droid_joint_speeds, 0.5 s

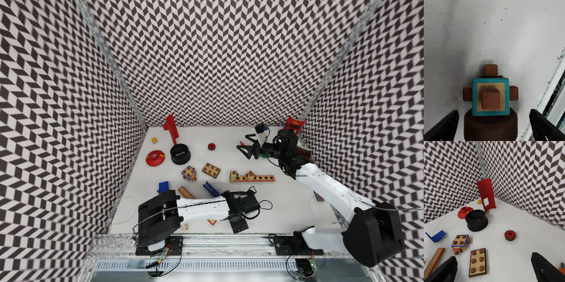R joints 17 82 58 6 -36 -4, 379 -78 266, 55 80 -25, 80 -59 -11, 84. L joints -73 103 65 -38 1 -2, 106 -47 32, 3 -23 -97, -94 -33 5, 80. Camera -44 66 797, 63 1 -78, 0 -100 -1

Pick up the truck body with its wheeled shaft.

[0.00, 0.00, 0.00, 0.00, 0.00, 0.00, 0.07, -0.01, 0.01, 0.00, 0.00, -0.01, 0.01, 0.59]
